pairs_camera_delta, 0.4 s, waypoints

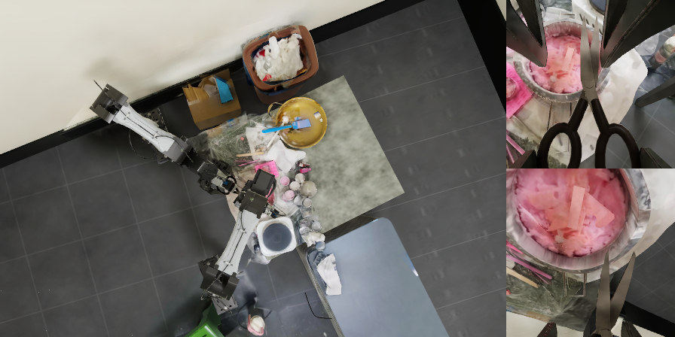R -24 92 1347, -16 -6 98, -55 84 -4, 47. L -97 56 1356, 56 47 68, -56 82 -10, 73. Camera 1489, 0 -7 -100

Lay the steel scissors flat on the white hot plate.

R: position x=-5 y=+8 z=+14 rotation rx=-2.1 ry=-1.2 rz=+0.5 grip=-1 | L: position x=+1 y=-1 z=-1 rotation rx=+0.4 ry=+0.2 rz=-0.5 grip=-40
